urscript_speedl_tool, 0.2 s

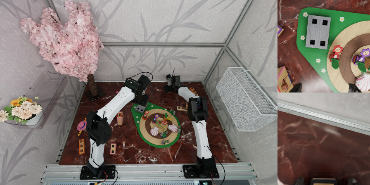R 259 861 785, -23 69 69, 95 0 32, 54. L 16 691 496, 15 94 32, 94 -3 -34, 55. Camera 882, 0 77 64, 100 0 0

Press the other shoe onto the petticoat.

speedl(in_tool([0.002, -0.003, 0.000, 0.00, 0.00, 0.00]), a=5) # right
rq_move(115) # right
speedl(in_tool([0.000, 0.000, 0.000, 0.00, 0.00, 0.00]), a=5) # left
rq_move(102) # left
